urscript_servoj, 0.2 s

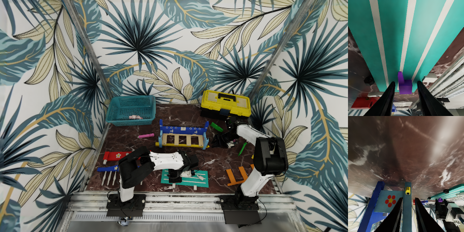R joints 1 102 66 -49 -31 94, 321 -207 66, 4 52 -86, -100 3 -3, 27. L joints -65 107 65 -59 -4 19, 125 61 23, -2 21 -98, -100 -8 1, 46. Camera -114 68 893, 63 -1 -78, 0 -100 2
servoj([0.0251, 1.7851, 1.1434, -0.8517, -0.5395, 1.6443]) # right
rq_move(182) # right
servoj([-1.1398, 1.8605, 1.1303, -1.0323, -0.0775, 0.3349]) # left
rq_move(129) # left

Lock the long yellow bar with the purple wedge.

rq_move(180) # right
servoj([-1.1406, 1.8564, 1.1258, -1.0294, -0.0847, 0.3313]) # left
rq_move(251) # left
